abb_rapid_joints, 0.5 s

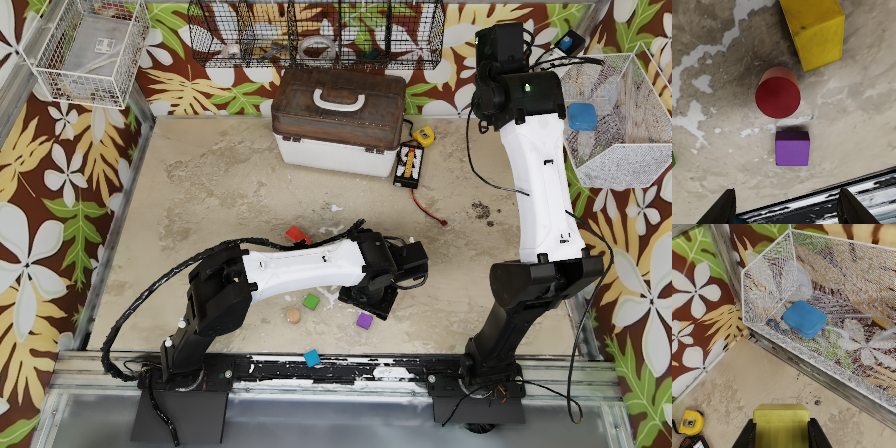R joints 9 102 128 -74 49 46, 412 -365 397, 54 -67 -52, -80 -59 -8, 29. L joints -71 120 100 -69 0 -47, 137 -75 80, -1 1 -100, -40 -92 0, 55. Camera -134 -34 925, 48 3 -87, 2 -100 -2
T_ROB_R: MoveAbsJ [8.5,102.4,127.7,-73.8,48.6,45.9], vmax, fine, tool0;
T_ROB_R: g_MoveTo 29.0;
T_ROB_L: MoveAbsJ [-71.0,120.4,99.8,-69.4,0.2,-46.7], vmax, fine, tool0;
T_ROB_L: g_MoveTo 55.4;

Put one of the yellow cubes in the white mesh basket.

T_ROB_R: MoveAbsJ [-1.0,106.3,123.8,-63.3,57.3,43.2], vmax, fine, tool0;
T_ROB_R: g_MoveTo 0.0;
T_ROB_L: MoveAbsJ [-71.5,123.8,92.9,-58.8,0.1,-47.3], vmax, fine, tool0;
T_ROB_L: g_MoveTo 54.5;
